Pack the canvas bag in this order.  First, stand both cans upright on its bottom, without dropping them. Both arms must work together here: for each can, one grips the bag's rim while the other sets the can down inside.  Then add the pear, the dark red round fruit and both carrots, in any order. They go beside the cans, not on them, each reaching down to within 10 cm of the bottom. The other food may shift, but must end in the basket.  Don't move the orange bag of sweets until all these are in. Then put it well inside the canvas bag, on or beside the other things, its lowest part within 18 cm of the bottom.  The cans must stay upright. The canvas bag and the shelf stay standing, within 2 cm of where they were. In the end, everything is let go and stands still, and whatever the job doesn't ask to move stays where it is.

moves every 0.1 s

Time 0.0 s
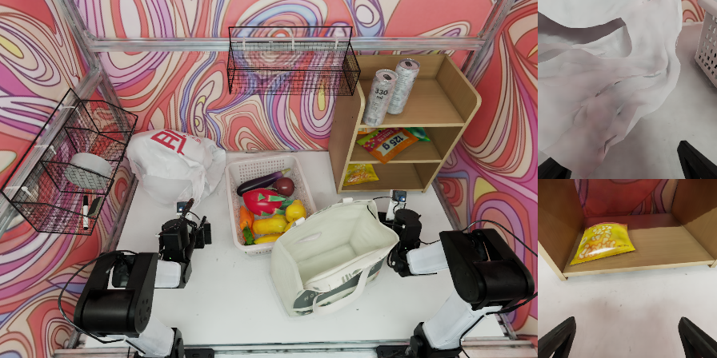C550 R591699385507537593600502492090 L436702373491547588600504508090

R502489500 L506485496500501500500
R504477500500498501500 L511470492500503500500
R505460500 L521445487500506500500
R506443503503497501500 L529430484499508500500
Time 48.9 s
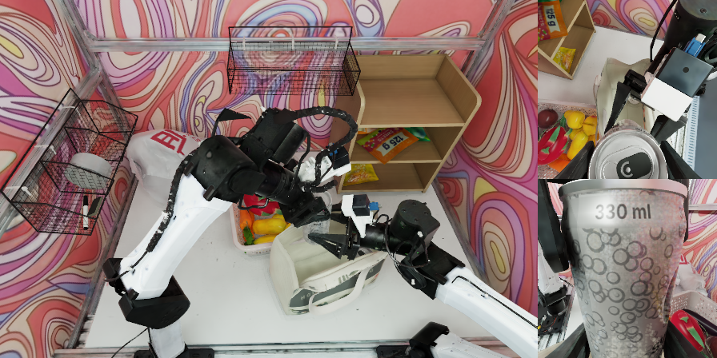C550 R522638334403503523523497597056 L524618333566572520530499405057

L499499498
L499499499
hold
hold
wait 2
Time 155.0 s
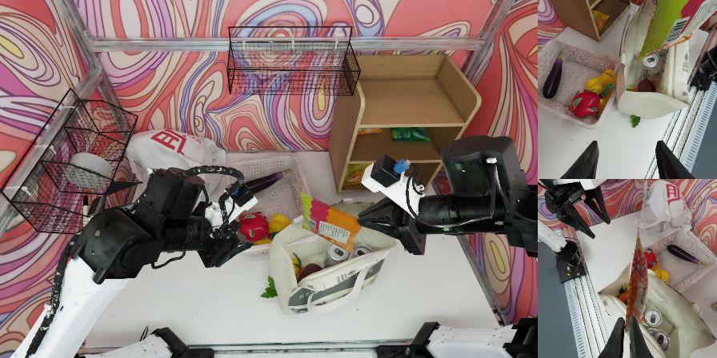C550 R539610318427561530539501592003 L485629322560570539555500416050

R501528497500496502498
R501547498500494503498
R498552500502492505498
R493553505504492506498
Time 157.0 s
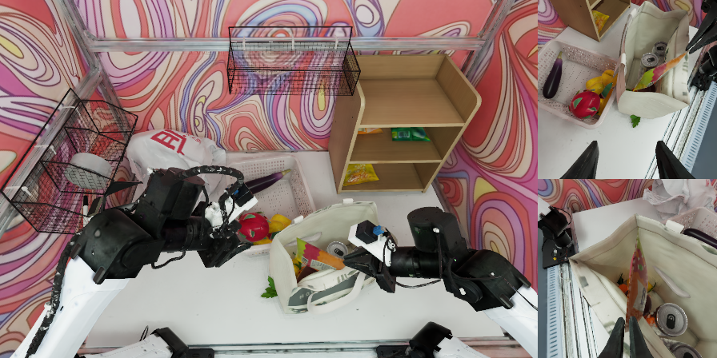C550 R540651319421556526532502595003 L485629322560570539555500416050

hold
hold
hold
R500500500499500500514
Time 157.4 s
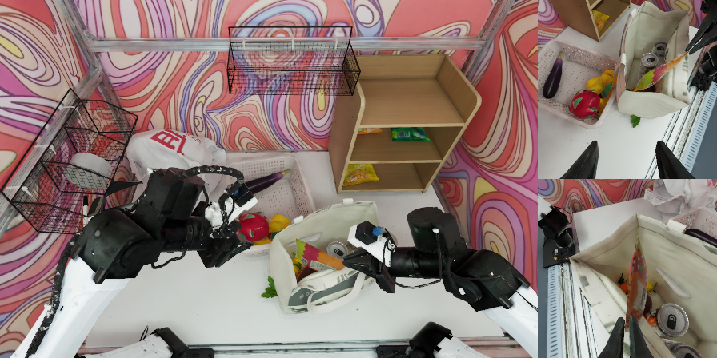C550 R540651319421556525532502595004 L485629322560570539555500416050

R500500500499500500512
R500500500499500500508
R502502499
R503503499
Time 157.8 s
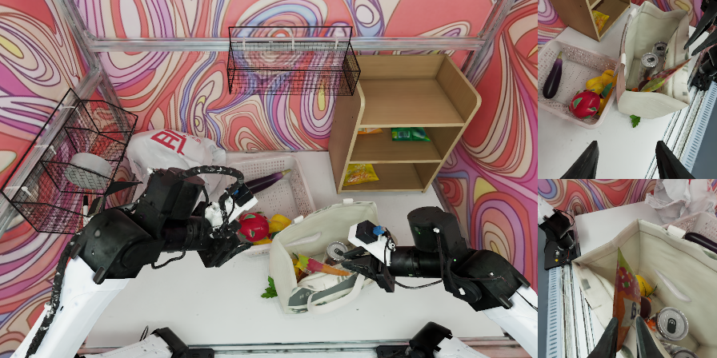C550 R539650319420554525531502595014 L485629322560570539555500416050

R503503499
R502503499499501499512
R502503498499501499512
R502503499499501499507
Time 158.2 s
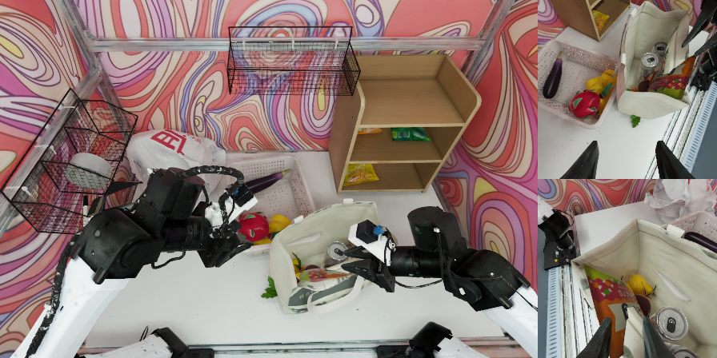C550 R540650319420555525531502595025 L485629322560570539555500416050

R501504499
R501504500
R501502500
R505494499
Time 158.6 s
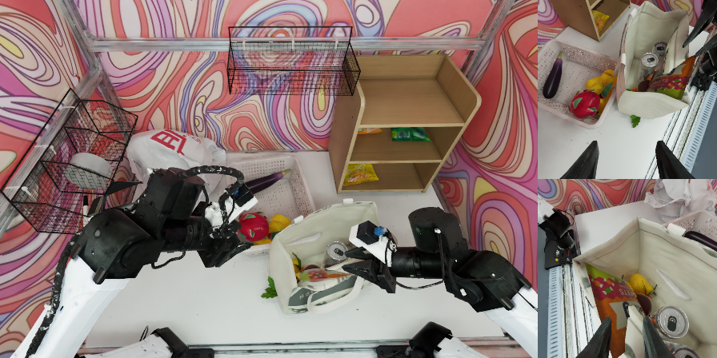C550 R540651318420555525531502595025 L485629322560570539555500416050

R509486498
R513476501500503499500
R514468505501505500500
R516466518499512498500
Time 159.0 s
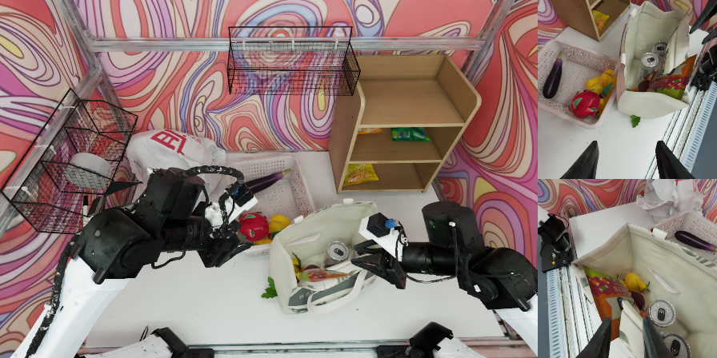C550 R544644320423555531538501593025 L485629322560570539555500416050

R519467530498519497500
R523466542497526495500
R526465549496532495500
R525470544496530496500
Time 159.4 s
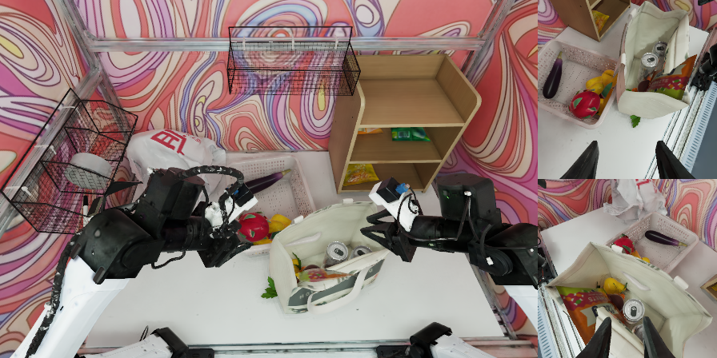C550 R550631331433558547558501582025 L485629322560570539555500416050

R523476537497527496500
R518488523497519497500
R512494512498512498500
R508496505499507500500
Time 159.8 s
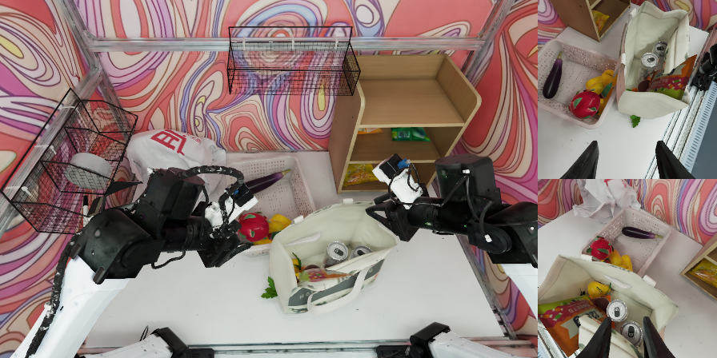C550 R553629338444563554570501571025 L485629322560570539555500416050

R505495504500504500500
R504494504501503501500
R503493504502503501500
R502495503
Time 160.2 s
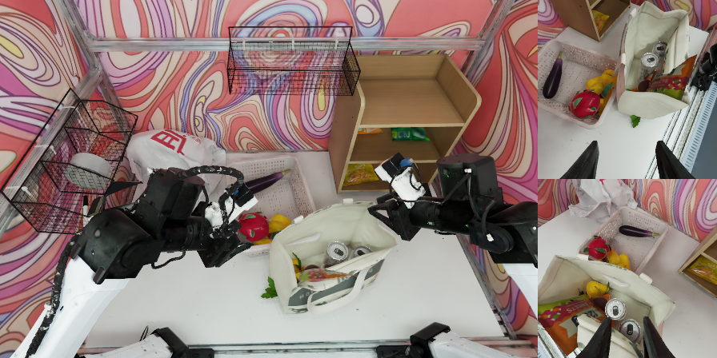C550 R555629339446563555572501569025 L485629322560570539555500416050

R500496503
R499496502
R499497502
R499498501
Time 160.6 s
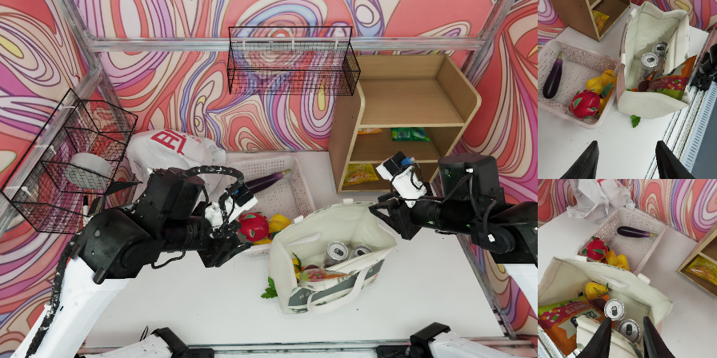C550 R555628339446563556573501568025 L485629322560570539555500416050

R498498501
R498499501
hold
hold
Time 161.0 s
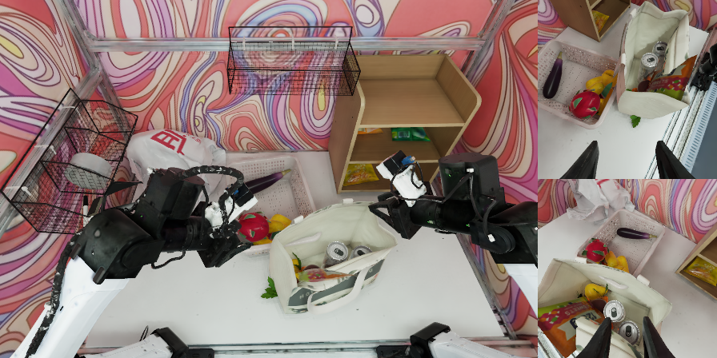C550 R555627339446562557573501568025 L485629322560570539555500416050

hold
hold
hold
hold
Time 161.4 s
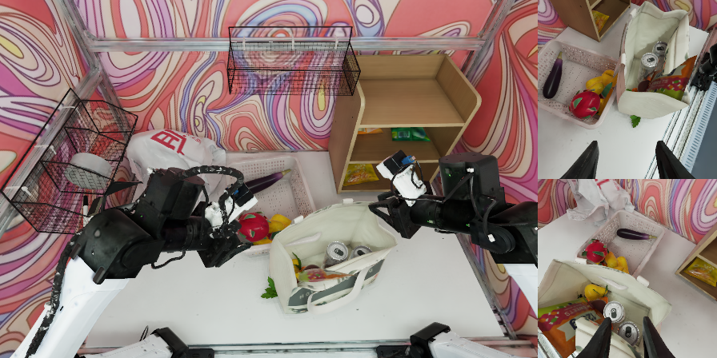C550 R555627339446562557573501568025 L485629322560570539555500416050

hold
hold
hold
hold
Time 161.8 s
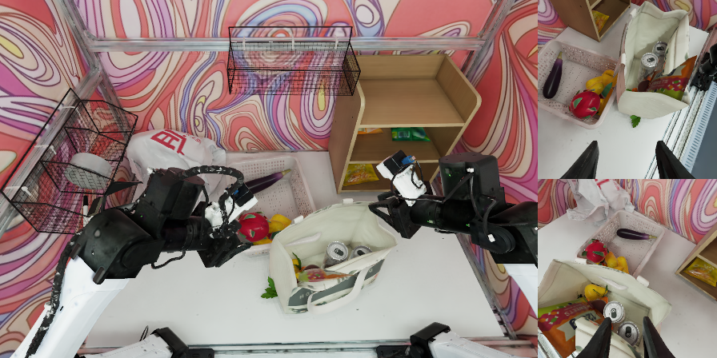C550 R555627339446562557573501568025 L485629322560570539555500416050

hold
hold
hold
hold
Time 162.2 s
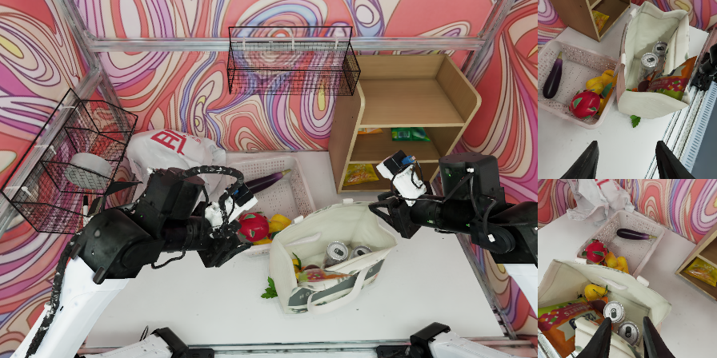C550 R555627339446562557573501568025 L485629322560570539555500416050

done
